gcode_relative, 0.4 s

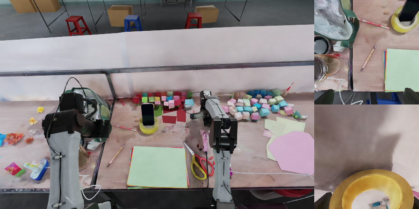R 519 -322 34, 15 -37 -92, 98 -8 19, 92. L 272 271 314, 45 -1 -89, 1 -100 1, 92. Camera -78 12 860, 67 1 -74, -1 -100 -2

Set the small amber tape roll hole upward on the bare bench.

T1 G91 G1 X0.0 Y0.0 Z0.0 A0.0 B0.0 C0.0 S77.3
